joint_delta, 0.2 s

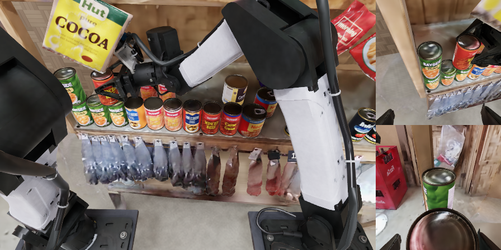R joints 42 125 75 34 -46 -10, 333 236 153, 1 98 -18, 100 -2 -1, 75. L joints 70 68 54 -72 62 85, 203 355 222, 84 -26 -48, -29 -96 1, 86. Camera -129 12 494, 67 1 -74, 2 -100 0

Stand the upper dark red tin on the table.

R500500500500501500501 L500500500500500500501
